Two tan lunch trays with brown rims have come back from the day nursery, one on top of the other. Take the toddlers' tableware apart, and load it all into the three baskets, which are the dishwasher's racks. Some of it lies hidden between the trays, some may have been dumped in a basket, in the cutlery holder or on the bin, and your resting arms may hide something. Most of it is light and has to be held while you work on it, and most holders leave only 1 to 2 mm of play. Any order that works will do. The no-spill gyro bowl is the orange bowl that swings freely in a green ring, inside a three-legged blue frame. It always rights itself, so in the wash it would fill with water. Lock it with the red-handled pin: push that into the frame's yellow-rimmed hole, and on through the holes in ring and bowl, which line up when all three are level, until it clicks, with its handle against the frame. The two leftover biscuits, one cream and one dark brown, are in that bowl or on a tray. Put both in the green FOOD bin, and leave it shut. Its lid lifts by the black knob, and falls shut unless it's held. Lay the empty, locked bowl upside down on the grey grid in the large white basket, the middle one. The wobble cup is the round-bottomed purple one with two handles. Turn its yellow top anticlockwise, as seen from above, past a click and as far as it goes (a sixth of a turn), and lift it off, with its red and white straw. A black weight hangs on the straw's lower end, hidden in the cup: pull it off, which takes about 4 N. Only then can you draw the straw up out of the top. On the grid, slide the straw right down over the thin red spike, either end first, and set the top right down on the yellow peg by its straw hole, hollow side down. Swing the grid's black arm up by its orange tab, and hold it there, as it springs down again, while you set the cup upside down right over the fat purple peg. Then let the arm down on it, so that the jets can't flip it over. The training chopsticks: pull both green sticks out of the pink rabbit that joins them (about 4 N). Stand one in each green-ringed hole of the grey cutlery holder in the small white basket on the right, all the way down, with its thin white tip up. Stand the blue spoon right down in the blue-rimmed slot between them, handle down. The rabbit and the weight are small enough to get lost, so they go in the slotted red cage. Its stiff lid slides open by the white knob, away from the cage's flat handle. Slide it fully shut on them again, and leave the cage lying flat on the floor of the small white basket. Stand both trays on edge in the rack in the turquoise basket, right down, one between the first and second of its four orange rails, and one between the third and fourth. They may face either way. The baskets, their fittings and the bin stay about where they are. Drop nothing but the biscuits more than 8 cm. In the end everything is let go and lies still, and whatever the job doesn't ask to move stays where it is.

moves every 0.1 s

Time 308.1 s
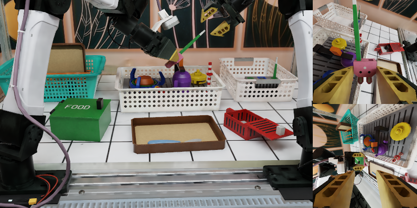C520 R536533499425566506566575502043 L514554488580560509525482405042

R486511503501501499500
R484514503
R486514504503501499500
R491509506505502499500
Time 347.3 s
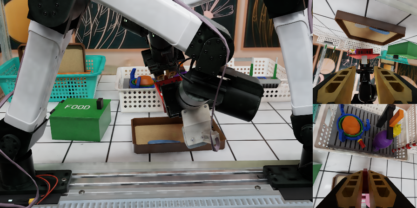C520 R506564474508581557596478517008 L515561419496551586403519484035

L503507511499500497500
L504505513499500495500
L504504514500499495500
L505500511500499494500
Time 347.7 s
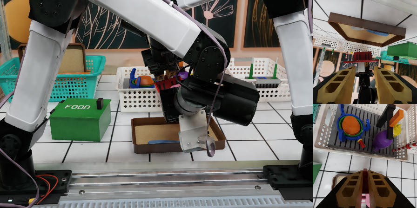C520 R506564474508581557596478517008 L514565421494551586403516484035

L506497510500500493500
L505498511500500494500
L504498513500499494500
L505496513500499493500
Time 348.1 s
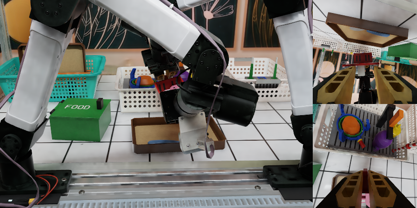C520 R506564474508581558596478517009 L514566423494551586403516484035

L505495510500499493500
L504494508500499493500
L504493507499499493500
L504493507499499492500
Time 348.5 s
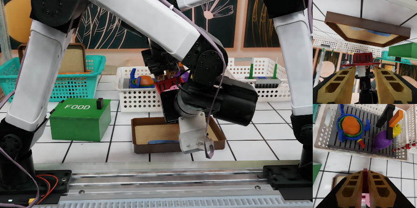C520 R506564474508581558596478517009 L514567424494550586402515485035

L504493507499499492500
L504493506499498492500
L504493505499499493500
L504494501499500495500
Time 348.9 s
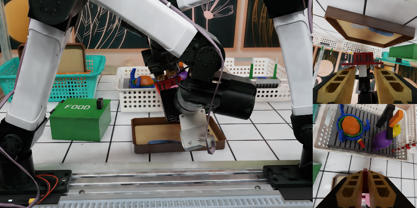C520 R506564474508581558596478517009 L515566425496551586403520483035

L503496499500500497500
L501498499
hold
hold
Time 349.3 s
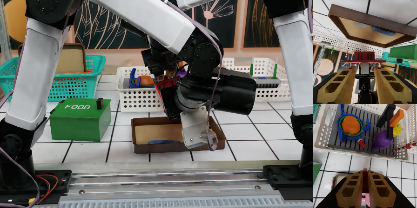C520 R506564474508581557596478517009 L515565425497551586404522483035

L500500499500500500471
L500500499500500500471
L500501499500500500487
L500500499500500500493
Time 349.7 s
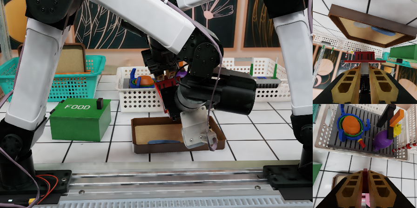C520 R506564474508582557596478517009 L515565425497551586404522483014

L499499509500500500493
L498498519500501500493
L496496528
L495495533
L495496534
